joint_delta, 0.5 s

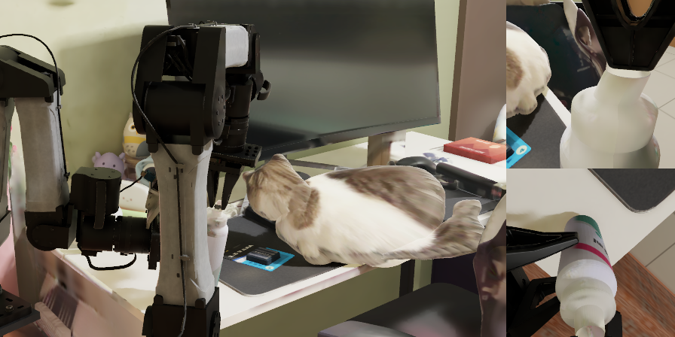R joints 28 92 87 -82 -8 -1, 246 -72 185, -3 15 -99, 49 -86 -14, 16. L joints -51 99 10 81 -8 6, 247 -41 109, 72 -68 -13, -69 -71 -12, 41. Camera -550 -797 578, 73 61 -30, 64 -77 0

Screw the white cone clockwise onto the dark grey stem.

R500498491508499551494 L499497501493499499488
